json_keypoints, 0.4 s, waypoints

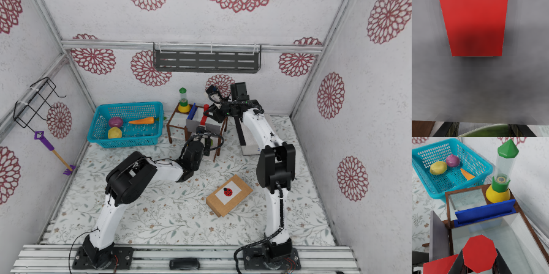R 536 -72 236, 43 74 -52, 87 -50 0, 24. L 486 -53 123, 96 -23 -17, -24 -97 -2, 50. Camera -147 -51 881, 64 -1 -77, 0 -100 2
{"right": {"points": [484.6, -161.1, 298.4, 516.7, -61.1, 236.4, 554.5, -82.8, 236.3]}, "left": {"points": [371.1, -25.5, 142.5, 477.9, -87.0, 121.8, 494.4, -19.3, 123.3]}}

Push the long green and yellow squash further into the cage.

{"right": {"points": [483.8, -161.1, 295.6, 522.0, -65.0, 233.4, 544.2, -77.3, 233.2]}, "left": {"points": [349.7, -14.4, 140.6, 452.4, -80.2, 113.4, 471.7, -13.2, 113.6]}}
